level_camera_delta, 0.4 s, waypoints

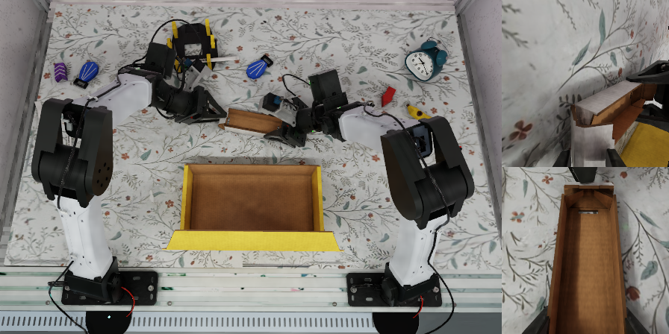R 55 853 385, -75 64 14, 19 1 98, 51. L -72 835 408, 78 63 1, 62 -77 -11, 24. Camera 867, 1 95 31, 100 -1 0

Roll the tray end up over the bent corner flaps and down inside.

R502500500501501500496 L512502500507497512501
